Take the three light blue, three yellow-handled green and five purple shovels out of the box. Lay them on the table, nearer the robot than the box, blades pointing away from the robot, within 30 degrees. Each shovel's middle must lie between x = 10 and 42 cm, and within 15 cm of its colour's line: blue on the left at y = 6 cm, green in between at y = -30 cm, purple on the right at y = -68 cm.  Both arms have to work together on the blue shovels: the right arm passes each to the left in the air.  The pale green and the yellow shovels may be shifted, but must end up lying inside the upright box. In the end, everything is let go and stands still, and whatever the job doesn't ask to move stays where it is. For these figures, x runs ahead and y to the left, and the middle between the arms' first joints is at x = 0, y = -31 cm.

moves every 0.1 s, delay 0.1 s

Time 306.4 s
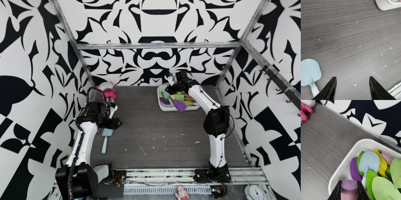C552 R531678410455574550577504564025 L449683344540583540591471470055

R539524414488469462490
R540525411486466463490
R541522410485464465490
R542518409483461468490
R543516409481458470490
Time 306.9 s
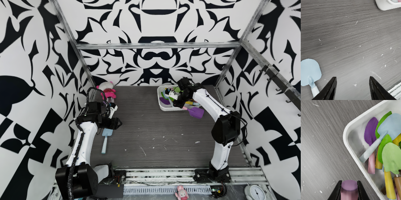C552 R542685384474593527550489586025 L449683344540583540591471470055

R544517408479456472490
R544517407477454473490
R545516407474453475490
R545513410473452477490
R545512413471452480490
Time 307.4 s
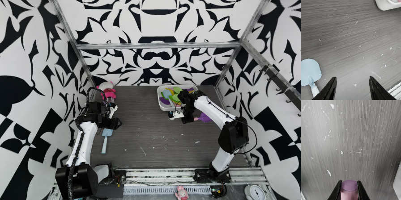C552 R556694350500600495493505600025 L449683344540583540591471470055

R545510414470452482490
R544507417469452484490
R544505420468452485490
R543503425468452485490
R543502429468452485490
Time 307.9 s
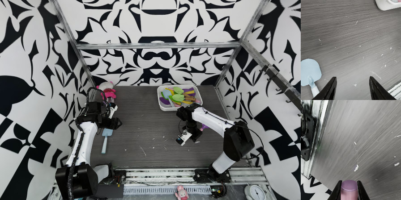C552 R568702322527592473445538574025 L449683344540583540591471470055

R539504438471452487490
R536507447474453488490
R531514460477463488490
R526522472481472488490
R520525484486483490490
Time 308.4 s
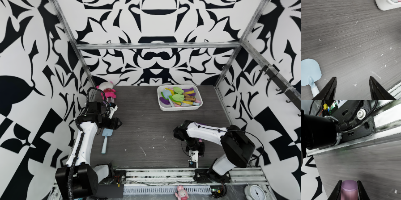C552 R577710302553580470423560523025 L449683344540583540591471470055

R517526490491489491490
R514517494494493494490
R513509494496495494490
R514500494495496493518
R515494492494496492518
